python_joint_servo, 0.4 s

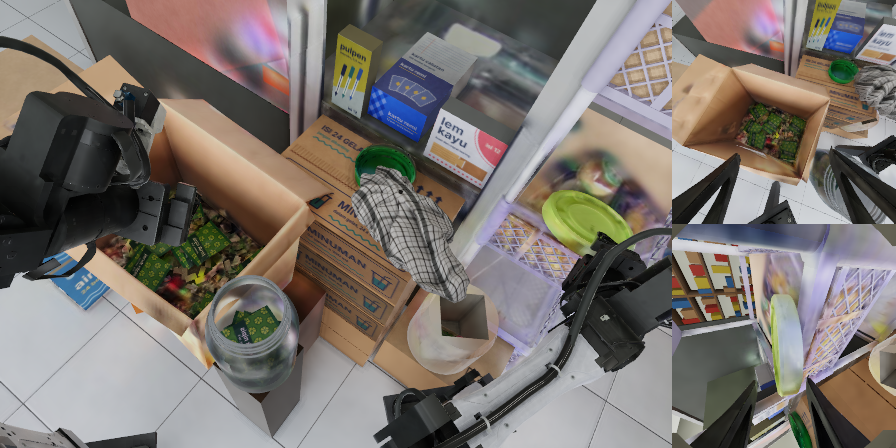R joints -68 45 48 -36 -32 74, 179 -513 678, 76 -46 -46, -37 28 -89, 50. L joints -45 89 130 -89 -13 -14, 256 111 830, 63 -29 -72, -43 -90 -1, 91. Camera -81 -10 1297, 49 -15 -86, -16 -98 8
right.servo_j([-1.194, 0.789, 0.830, -0.626, -0.558, 1.287])
right.gripper.move(0.050)
left.servo_j([-0.781, 1.560, 2.273, -1.555, -0.231, -0.238])
left.gripper.move(0.091)

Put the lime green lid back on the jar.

right.servo_j([-1.191, 0.801, 0.805, -0.631, -0.549, 1.296])
left.gripper.move(0.092)
